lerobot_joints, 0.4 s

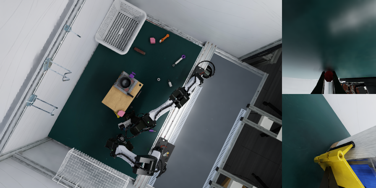R joints 65 139 110 -19 47 -8, 357 183 87, 86 11 -49, 44 -65 62, 0. L joints 12 104 57 -64 -17 35, 191 397 15, -40 20 -90, -47 -88 1, 15. Camera 286 43 1378, 2 -4 -100, -89 -46 0
{"right_j1.pos": 65.4, "right_j2.pos": 139.0, "right_j3.pos": 109.9, "right_j4.pos": -18.5, "right_j5.pos": 47.1, "right_j6.pos": -7.5, "right_grip.pos": 0, "left_j1.pos": 12.4, "left_j2.pos": 104.1, "left_j3.pos": 56.7, "left_j4.pos": -63.9, "left_j5.pos": -16.9, "left_j6.pos": 34.6, "left_grip.pos": 17}

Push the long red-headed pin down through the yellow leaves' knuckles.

{"right_j1.pos": 67.7, "right_j2.pos": 138.8, "right_j3.pos": 109.1, "right_j4.pos": -20.2, "right_j5.pos": 47.5, "right_j6.pos": -4.2, "right_grip.pos": 0, "left_j1.pos": 12.3, "left_j2.pos": 100.1, "left_j3.pos": 61.1, "left_j4.pos": -72.2, "left_j5.pos": -17.0, "left_j6.pos": 34.4, "left_grip.pos": 0}
